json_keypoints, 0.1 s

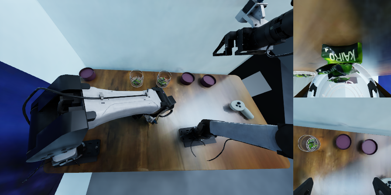R 269 -356 307, 48 -1 -88, -2 -100 1, 95. L 186 18 44, 44 39 -81, -64 77 2, 81. Camera 6 7 520, 42 -11 -90, -12 -99 6
{"right": {"points": [211.7, -354.7, 412.9, 269.7, -299.0, 307.0, 267.8, -413.5, 307.7]}, "left": {"points": [132.7, -28.3, 140.7, 153.7, 56.6, 44.4, 218.0, -20.7, 42.8]}}

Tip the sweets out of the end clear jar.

{"left": {"points": [138.4, -22.0, 143.7, 166.0, 53.3, 46.0, 216.9, -8.0, 45.6]}}
